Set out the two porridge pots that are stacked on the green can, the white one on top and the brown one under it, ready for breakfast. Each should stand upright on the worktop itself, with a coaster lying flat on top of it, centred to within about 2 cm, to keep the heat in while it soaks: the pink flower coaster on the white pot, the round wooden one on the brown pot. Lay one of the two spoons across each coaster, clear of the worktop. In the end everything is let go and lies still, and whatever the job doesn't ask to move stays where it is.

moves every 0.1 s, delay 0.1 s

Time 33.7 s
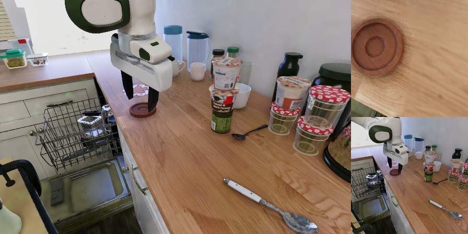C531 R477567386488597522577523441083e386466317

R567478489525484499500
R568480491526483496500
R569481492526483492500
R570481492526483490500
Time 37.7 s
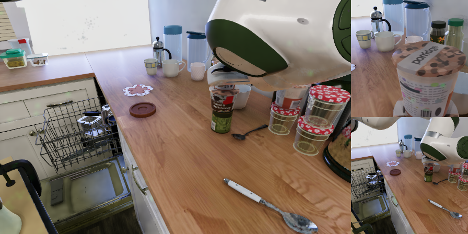C531 R543550380494549587600500506083e432484334

R495514537
R496512532
R495508528
R496505522499503500500
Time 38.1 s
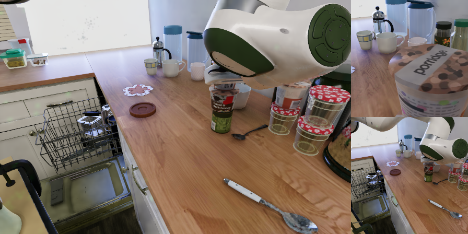C531 R543553390493549587600500508083e433485336

R496503518499503500500
R496502513499503500500
R496502511499504501500
R497502510499504501500
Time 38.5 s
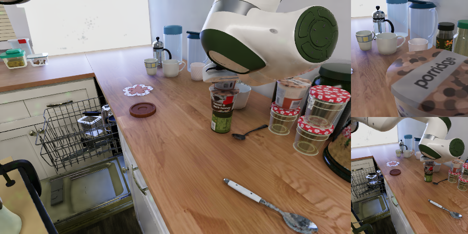C531 R542554395493549587600499509083e432485338

R496502510499504501500
R496502511499504501500
R496502511498504502500
R496502510498504502500
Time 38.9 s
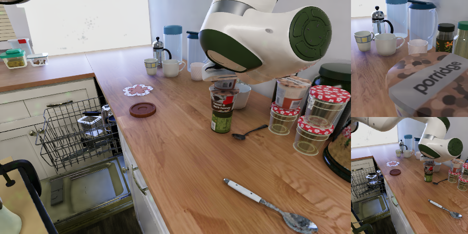C531 R542554398493549587600498509083e432485339

R496502507498504502500
R497501504499504502500
R497501502499504502500
R497501501499504502500
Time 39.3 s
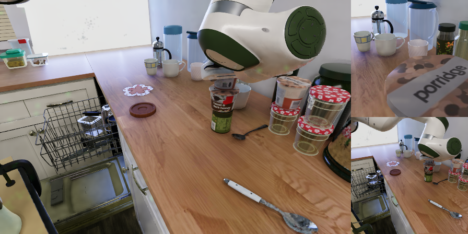C531 R542554400493549587600499509083e432485339

R497501501499504502500
R497501501499504502500
R497501501499504502500
R497502501499504502500
R497502501498504502500
R496501501499503501500
R496500501
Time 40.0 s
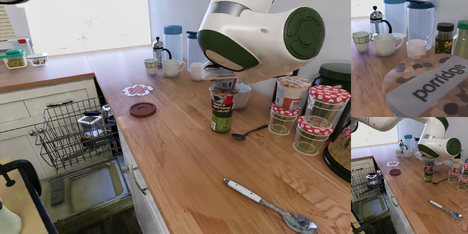C531 R542554400494549587600499508083e432485339

R496500500
R496500500
R496500500
R495499500
R495497500
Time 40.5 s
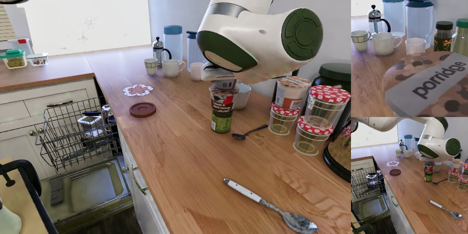C531 R542555400494550587600500507083e432485340

R496496500
R497496499
R498497499
R498498499
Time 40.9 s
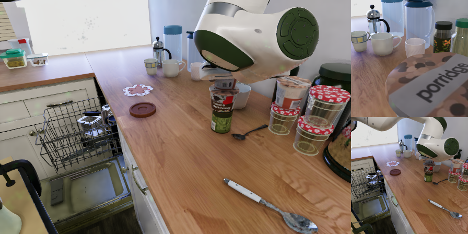C531 R542555400495550587600500506083e431484339

R498498499
R498498499
R498498499
R499498499
R499498499
hold
R499500500499500500495
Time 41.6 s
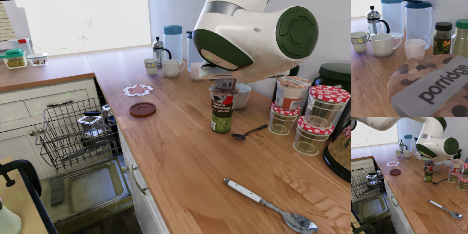C531 R541554400495549587600500506083e430484339

R499500500499500500495
R499501500499500500490
R500501499499500500490
R500501498499500500490
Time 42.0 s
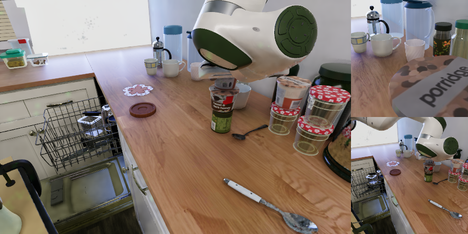C531 R541554401495550587600500505074e430484339

R500501498499500500490
R500501498499500500490
R500501498499500500490
R500501498499499500495
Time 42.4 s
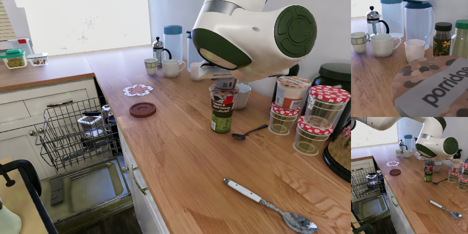C531 R541554401495550587600500505067e430483339

R500501498499499500495
R500501498499499500495
R500501498499499500505
hold
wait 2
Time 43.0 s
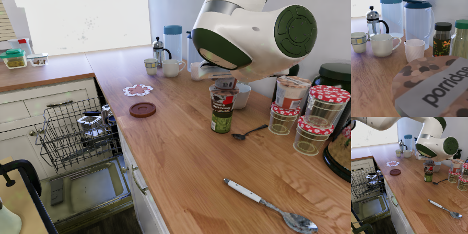C531 R541554400496550587600500505067e430483339

hold
hold
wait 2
R499491500
R499481500
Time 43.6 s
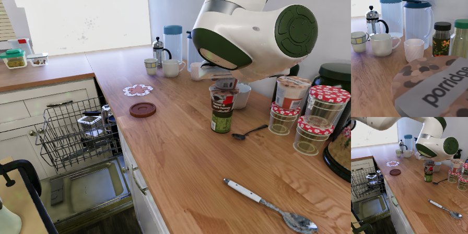C531 R541554400496550587600500505067e430483339

R495473494
R491467487500501501500
R479470467501503501500
R467475450502505501500
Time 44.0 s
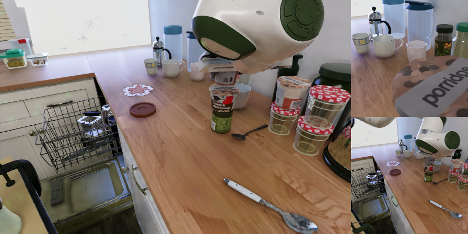C531 R540548398495551586600500506067e428481337

R457495437502507501500
R450512432503508501500
R453536439503507500500
R461556449503506498500
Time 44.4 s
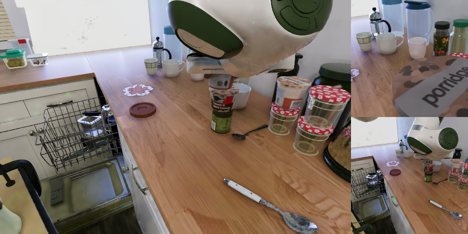C531 R532547380499551586600502500067e419475331

R472572464501504497500
R482581476501503497500
R493578488501503497500
R503573494502503497500
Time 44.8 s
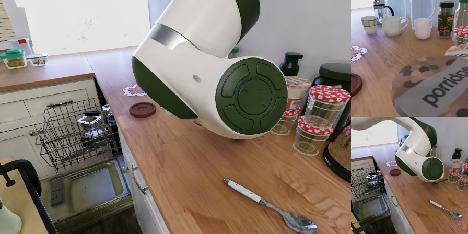C531 R521567367501552586600503498067e417474327

R509558499502503497500
R512544501502503497500
R513530502502503497500
R514521502502503496500
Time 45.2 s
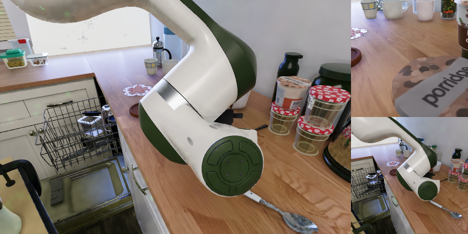C531 R519586366500552586600504498067e425478331

R515510501502503496500
R515504501502503496500
R515501500503503496500
R515500501503503496500
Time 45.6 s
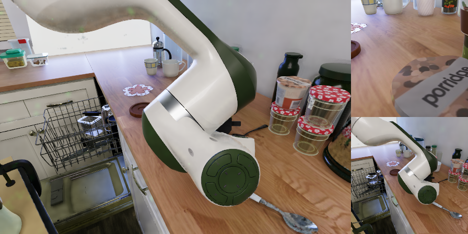C531 R519589366500552585600504498067e427480332

R514501501503503496500
R514501501503503496500
R514501501503503496500
R514501501503503496500
R513501501502503496500
R511502501501503497500
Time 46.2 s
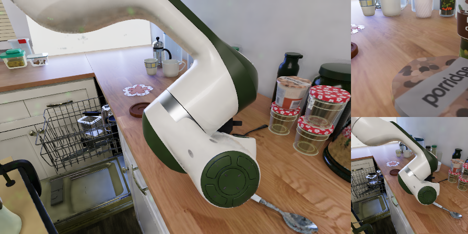C531 R520589366502551586600502497067e428480331

R508503500
R506502501
R505501501
R505501501
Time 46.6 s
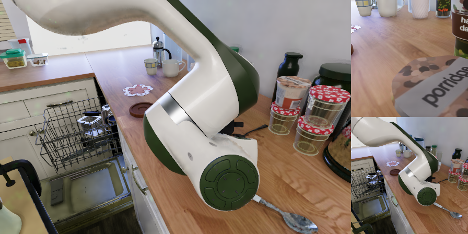C531 R521589366503550586600501496067e428481331

R504501500
R503501500
R502501500
hold
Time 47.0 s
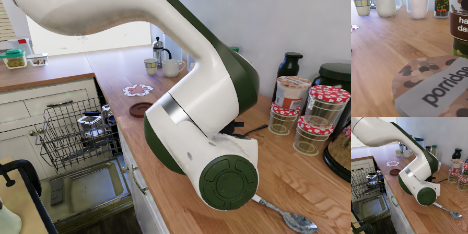C531 R522590366504550586600500495067e428481331

hold
R501500500501500500517
R501500500500500500517
R501500500500500500510
hold
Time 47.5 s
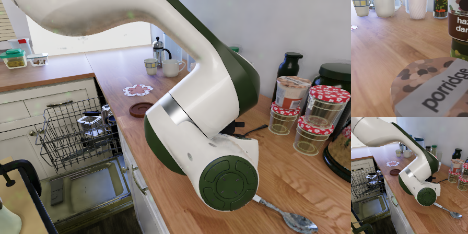C531 R523589366505550586600500494082e429481331

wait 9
R499499490
R498498479
R497497468
R495497460
R493496457500497501500
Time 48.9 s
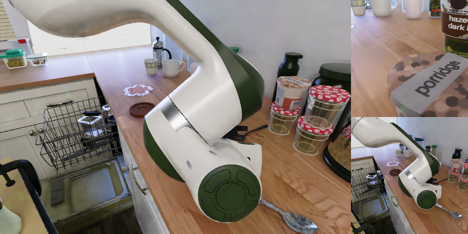C531 R524589361507550586600499492083e429481330

R492496457499496501500
R498481462499494501500
R504468467499493501500
R515447478499491502500
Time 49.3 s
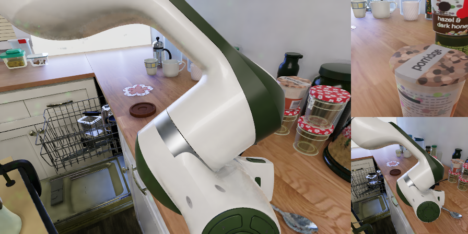C531 R524586349508548587600498492083e430481326

R524433486498491503500
R530430502497491504500
R533434515496490504500
R528457531496491504500
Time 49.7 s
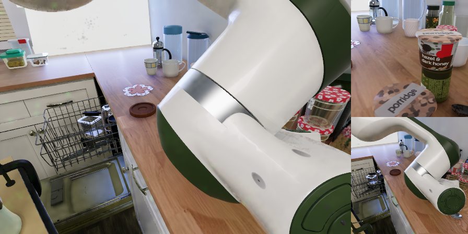C531 R533566347504546588600496498083e430481324

R524480543496492505500
R516513555495494505500
R511534563496496505500
R507540559496499504500
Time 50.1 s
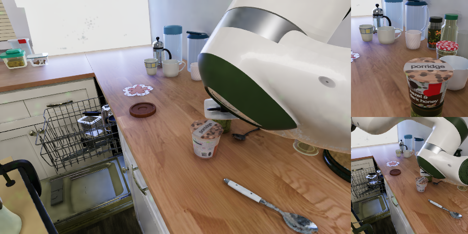C531 R541558360498547588600497504083e433484327

R504535552497501503500
R502520530498502502500
R500506512
R499497500
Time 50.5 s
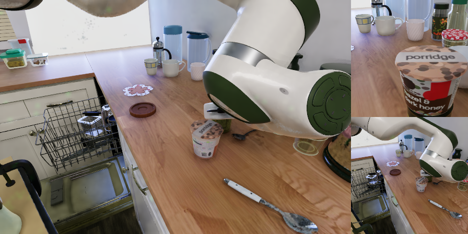C531 R542569376495550587600499506083e436487332

R499494496
R499494496
R498494497
R498494498
